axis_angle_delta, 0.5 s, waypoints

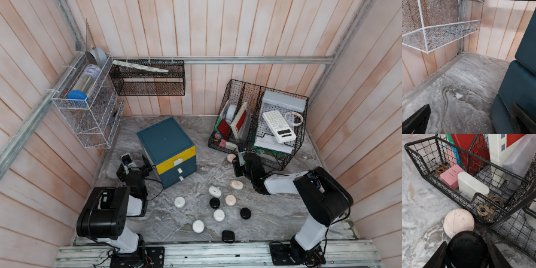R 397 -126 45, 80 22 -56, 27 -96 1, 48. L 363 370 110, 91 38 -15, 40 -92 7, 97. Camera -111 66 888, 63 -1 -78, -2 -100 0

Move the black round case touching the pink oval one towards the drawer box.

right position: -1.8 6.4 0.8; rotation: -0.44 0.40 -0.80 1.4; gripper: 4.3
